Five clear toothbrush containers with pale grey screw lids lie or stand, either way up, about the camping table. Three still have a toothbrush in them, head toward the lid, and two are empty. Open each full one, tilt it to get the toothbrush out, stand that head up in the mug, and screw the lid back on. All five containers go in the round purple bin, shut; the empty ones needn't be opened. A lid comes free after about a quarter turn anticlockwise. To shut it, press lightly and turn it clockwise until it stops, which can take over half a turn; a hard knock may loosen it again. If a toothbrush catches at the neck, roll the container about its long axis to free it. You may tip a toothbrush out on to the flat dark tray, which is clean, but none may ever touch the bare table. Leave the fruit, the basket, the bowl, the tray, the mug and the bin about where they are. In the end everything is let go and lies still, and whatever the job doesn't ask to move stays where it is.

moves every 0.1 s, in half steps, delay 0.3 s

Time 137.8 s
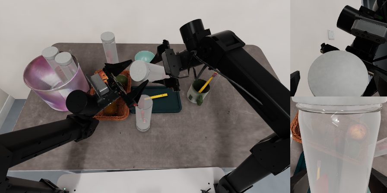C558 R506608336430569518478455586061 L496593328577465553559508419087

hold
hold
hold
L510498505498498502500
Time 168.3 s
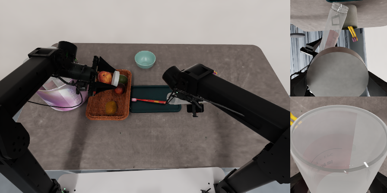C558 R556632333551576540504544410061 L474617337593537505497494600066

R455492509497482546490
R437516514499476558490
R429522520500474564490
R424524524502474564490
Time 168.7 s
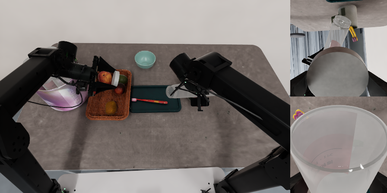C558 R554624334536583542502545411061 L474617337593537505497494600066

R422524525504472564490
R422520525506472566490
R422516525506472566490
R422512525508472567490
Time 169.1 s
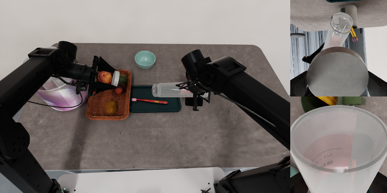C558 R543630336497590544497544410061 L474617337593537505497494600066

R424508524508472567490
R431504522508472565490
R435500520508472563490
R447494515509478551490
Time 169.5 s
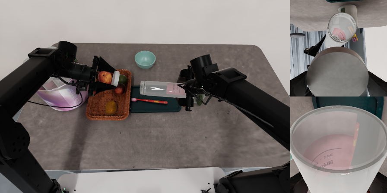C558 R532636339458581541492542409061 L474617337593537505497494600066

R459488512510482539490
R475482509509490525490
R486484505505494514490
R490484503504496508490
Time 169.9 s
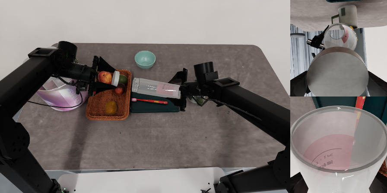C558 R524639341432564536491541409061 L474617337593537505497494600066

R492486504504496506490
R492488502504496506490
R494488502504496506490
R496490502504498504490
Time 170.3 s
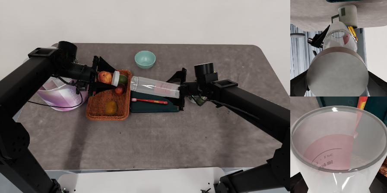C558 R523639342430562536491542410061 L474617337593537505497494600066

R498494502
R498496500
hold
hold
